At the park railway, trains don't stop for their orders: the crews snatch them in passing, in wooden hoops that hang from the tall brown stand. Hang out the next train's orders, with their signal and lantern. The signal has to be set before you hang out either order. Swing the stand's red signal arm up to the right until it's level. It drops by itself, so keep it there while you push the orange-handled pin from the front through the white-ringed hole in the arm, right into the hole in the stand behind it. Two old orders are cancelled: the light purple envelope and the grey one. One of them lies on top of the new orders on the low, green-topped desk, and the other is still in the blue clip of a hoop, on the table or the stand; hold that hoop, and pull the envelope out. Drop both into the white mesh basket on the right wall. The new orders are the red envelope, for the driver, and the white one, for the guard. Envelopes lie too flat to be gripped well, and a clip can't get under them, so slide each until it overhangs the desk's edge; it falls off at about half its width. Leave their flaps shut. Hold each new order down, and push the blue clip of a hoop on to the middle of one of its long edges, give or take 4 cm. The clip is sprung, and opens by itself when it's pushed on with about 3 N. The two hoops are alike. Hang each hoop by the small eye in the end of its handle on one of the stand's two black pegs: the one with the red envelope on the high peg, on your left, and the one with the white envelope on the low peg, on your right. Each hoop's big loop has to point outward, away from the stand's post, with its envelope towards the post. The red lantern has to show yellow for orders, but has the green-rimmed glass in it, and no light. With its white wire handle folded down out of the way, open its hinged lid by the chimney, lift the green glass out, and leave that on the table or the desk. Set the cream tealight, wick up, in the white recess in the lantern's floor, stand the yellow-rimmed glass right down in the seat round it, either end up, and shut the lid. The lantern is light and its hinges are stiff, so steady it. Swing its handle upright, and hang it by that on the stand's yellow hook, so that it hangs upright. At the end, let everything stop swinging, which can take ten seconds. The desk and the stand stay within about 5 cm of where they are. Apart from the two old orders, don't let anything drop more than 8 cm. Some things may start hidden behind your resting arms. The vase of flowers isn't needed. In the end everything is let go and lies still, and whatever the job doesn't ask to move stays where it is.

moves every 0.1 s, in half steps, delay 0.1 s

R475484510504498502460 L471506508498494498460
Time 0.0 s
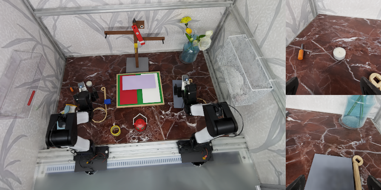C563 R559726385501541591599487504094 L398723371465545582593504538095

R452470521510494505460 L443512516494486494460
R434454531514494507460 L422516525493482491460
R450456531514498505460 L442510520494486494480
R452454531514500507460 L447516518495488492490
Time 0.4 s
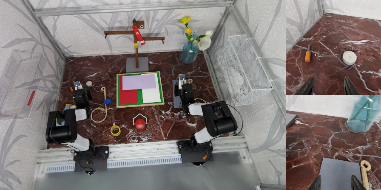C563 R552723387496538592599488509037 L390723373459546579590503544042

R450454533514500507473 L441522518491486489500
R435446538517498509490 L422526525491482489500
R452456531514500507500 L441518516493486491500
R454454529514500507500 L445522514493488489500
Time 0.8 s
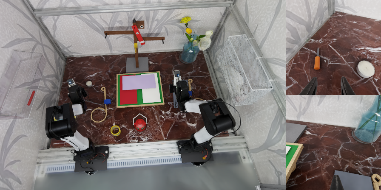C563 R543717392492533594599490511000 L379725377455550574586501552037

R450448533515500509500 L441524514491486489500
R433438539519498509500 L422526521489482487500
R450452531515498509500 L443522514491486489500
R452452529515500509500 L474518504493492491500
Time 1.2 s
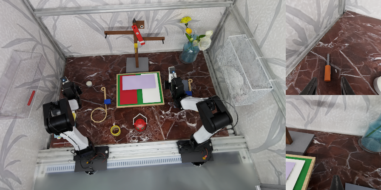C563 R534712396489527596599491514000 L368727380451553569581500558037

R448446530517500509500 L496518496494498494500
R429434537521498512500 L500516496494500496500
R446442530519498509500 L500514500
R450444529517498511500 L500512500
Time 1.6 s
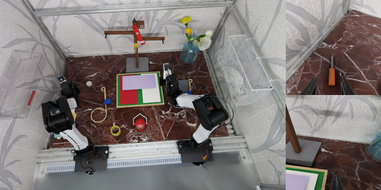C563 R525707400485522596598493516000 L367728380451555567580499560037

R448442530517498511500 L500510500
R431434537521496512500
R446446526517498509500
R448446526517498509500
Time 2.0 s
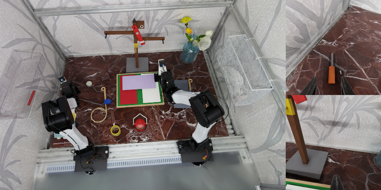C563 R516701404482515597598495519000 L367729380451557566580499560037

R444444528517498509500
R429434535521496512500
R446446524517496509500
R446448522518498507500
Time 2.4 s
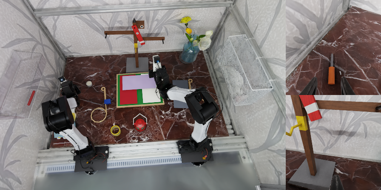C563 R507695409479509597598497522000 L367729380451557566580499560037

R444444526518498507500
R432438531520496507500
R444448522516496507500
R457454519514498507500
